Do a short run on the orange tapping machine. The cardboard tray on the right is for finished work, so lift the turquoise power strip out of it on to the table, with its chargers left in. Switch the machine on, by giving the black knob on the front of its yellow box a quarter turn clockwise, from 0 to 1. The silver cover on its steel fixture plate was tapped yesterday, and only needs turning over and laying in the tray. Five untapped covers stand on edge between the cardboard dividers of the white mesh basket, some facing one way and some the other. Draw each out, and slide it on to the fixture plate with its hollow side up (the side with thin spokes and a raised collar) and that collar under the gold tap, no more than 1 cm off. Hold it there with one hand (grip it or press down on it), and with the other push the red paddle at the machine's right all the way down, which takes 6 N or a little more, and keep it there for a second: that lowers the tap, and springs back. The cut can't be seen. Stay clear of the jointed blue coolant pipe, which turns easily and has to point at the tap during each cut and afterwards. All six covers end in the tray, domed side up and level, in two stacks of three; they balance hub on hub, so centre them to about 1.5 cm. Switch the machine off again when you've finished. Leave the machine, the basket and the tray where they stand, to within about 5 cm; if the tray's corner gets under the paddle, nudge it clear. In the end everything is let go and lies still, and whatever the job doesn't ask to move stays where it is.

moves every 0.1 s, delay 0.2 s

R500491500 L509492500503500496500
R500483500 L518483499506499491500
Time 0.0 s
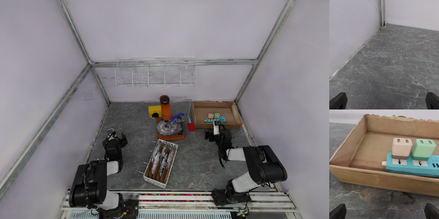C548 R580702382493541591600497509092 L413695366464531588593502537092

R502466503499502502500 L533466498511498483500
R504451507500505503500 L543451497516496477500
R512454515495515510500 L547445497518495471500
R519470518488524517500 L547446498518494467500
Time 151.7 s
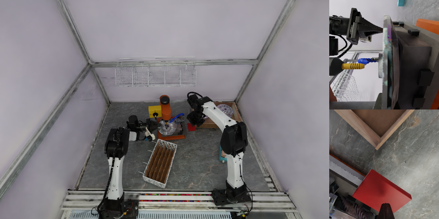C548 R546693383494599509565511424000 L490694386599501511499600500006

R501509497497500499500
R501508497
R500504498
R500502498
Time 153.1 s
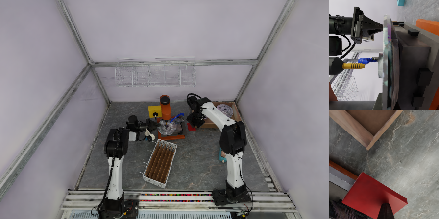C548 R547695382496600505565507424000 L489694386599501512499600499006

R501464488518491514500 L450488497502490499495
R498459493522489517500 L450486496502491499495
R498462496525487520500 L446482489503488499495
R497466498525486521500 L443470482505487500495
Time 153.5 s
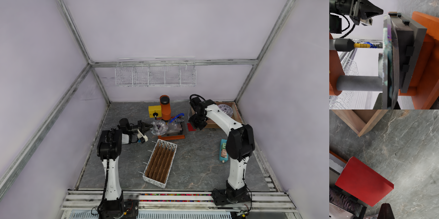C548 R548691375489599511567515427000 L474695384597502523499600495006

R495466495527484524514 L442463473503485499495
R491461494529482527506 L443454470503484498495
R487455490531479531506 L466447463494488494495
R483449487533477535500 L488444457486493489495
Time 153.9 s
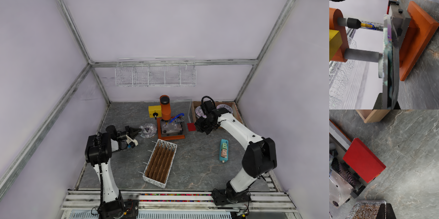C548 R550685369471592525568539438005 L453695377591503541504599484006

R474446479532476539522 L509444456478497484495
R467442472532474542519 L518447458473499481495
R460441468529474542532 L522453463467499478495
R458440467527475541523 L524457467462499476495
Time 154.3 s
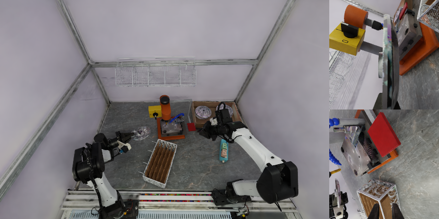C548 R549678360440571537559570459021 L448683362586502550518592465006

R462443471522478537527 L529461473455499472495
R467445473519481533515 L535464476450499468495
R471449476517484529519 L539468482445499465495
R475452477515485526512 L539469487442499464495
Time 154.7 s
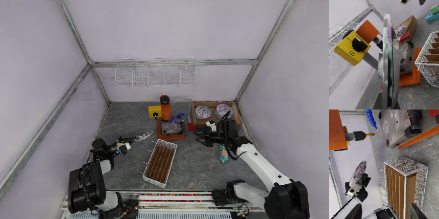C548 R539669349414539533535592480059 L456673349586502550537564433006

R480455479514487523516 L538468492441498464495
R483456481514488521510 L538468495440497464495
R487460483513491518509 L538468496441497464495
R490463485513492515505 L538467497441496464495
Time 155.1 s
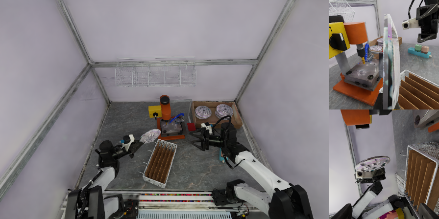C548 R532663343405518524515598487080 L469668342588504547547500412006

R494467489512495511500 L538463498442495464495
R497472493512496508500 L538457498445494464495
R499477495511497506500 L538450499447494463495
R499481495510497504500 L538443501449493462495
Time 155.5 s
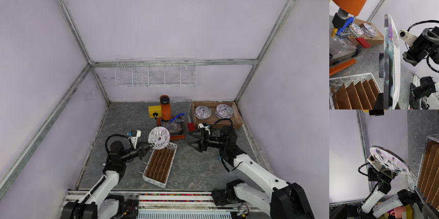C548 R529659340402506519504599490087 L483669336590510543537430439006

R500484495509498503500 L531441503459493466495
R500486496509498503500 L525440505469492470495
R500487496508499502500 L514442508486493477495
R500490497506499502500 L507443508499494482495
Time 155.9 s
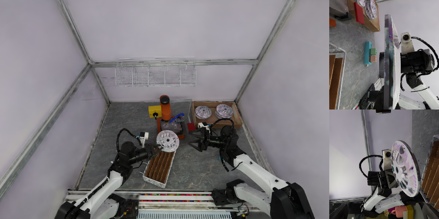C548 R528656339402502518501600494087 L496668333590515542516401502006

R500494498504500501500 L503444508509496486495
R500497500 L504443506514498488495
L505442505517499489495
L505442504518500490495
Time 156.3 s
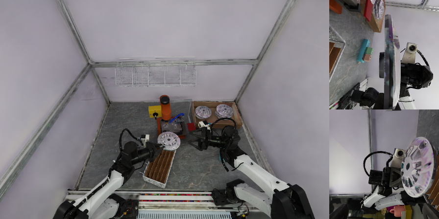C548 R529653339402500517500600500087 L496668334588517545510402519006

L504445503518500490495
L503455502516500492495
L502469501513500494495
L501480501510500496495
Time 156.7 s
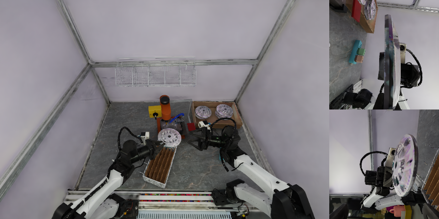C548 R529653339402500517500600500087 L498659335588510546505401511006

L500486501508500497495
L500489501506500497495
L500493501504500498495
L500497501
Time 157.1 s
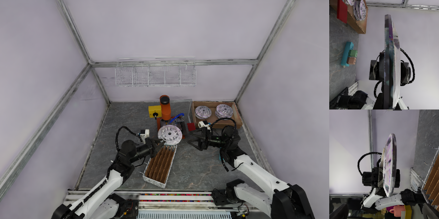C548 R529653339402500517500600500087 L498655335589504546502400506006

hold
L500504501
L500504500
L500505501
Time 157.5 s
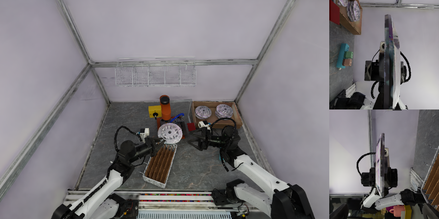C548 R529653338402500517500600500087 L498653335589501546500400502006

L500505501
L500505500
L500503500
L500503500
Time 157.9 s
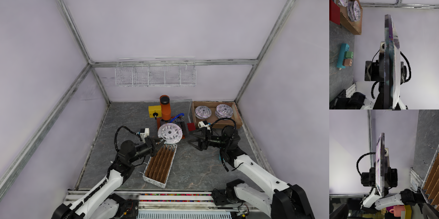C548 R528653338402500517500600499087 L498653335589501546500400502006

L500503500
R491499504 L500503500
R481499509 L500503500
R474498513500500500495 L500503500
R473494519501501500495 L500502500
R474490520503503501494 L500502500
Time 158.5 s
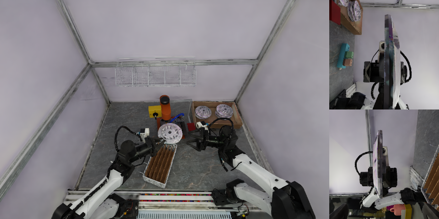C548 R524655339401502514501600496086 L498653335589501546500400502006

R474489520504503502500 L500502500
R482491515504503502460 L500502499
R491492511504503502460 L500502499
R498491508504503502460 L500502500
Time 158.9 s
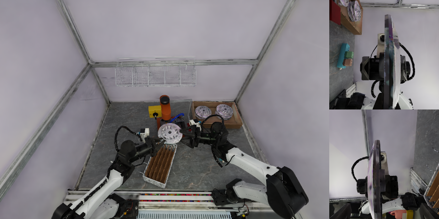C548 R515655343401503514502600496062 L498653335589501546500400502006

R499491506504502502460 L500502499
R499491504504501502468 L500502500
R499493504503500502491
R499495503503500501495
